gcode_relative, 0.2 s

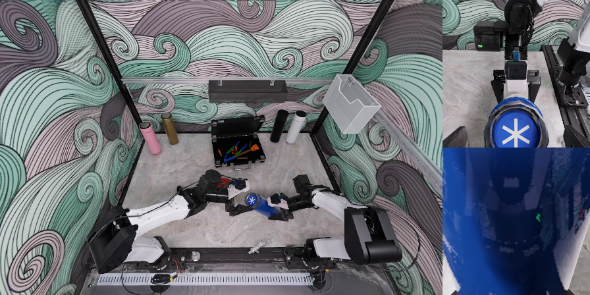R 177 -161 75, -2 79 -62, 100 3 1, 65. L 173 -48 214, 3 -95 -30, -100 -3 0, 85. Camera -131 56 876, 65 0 -76, 0 -100 -1

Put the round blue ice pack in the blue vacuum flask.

T1 G91 G1 X0.0 Y0.0 Z0.0 A0.0 B0.0 C0.0 S49.5
T2 G91 G1 X-0.1 Y2.8 Z2.5 A0.0 B-0.1 C-0.2 S84.7
